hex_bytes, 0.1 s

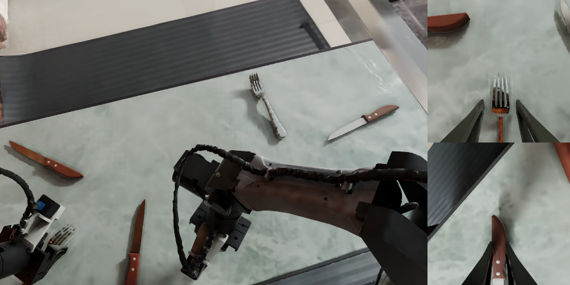R -2 677 112, -18 93 -31, -86 0 50, 21. L -327 679 112, 22 90 37, 86 0 -51, 52. Camera 701, 0 89 45, 100 0 0

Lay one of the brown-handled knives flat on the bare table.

8067FA802800800800FFF80080080080080080071B
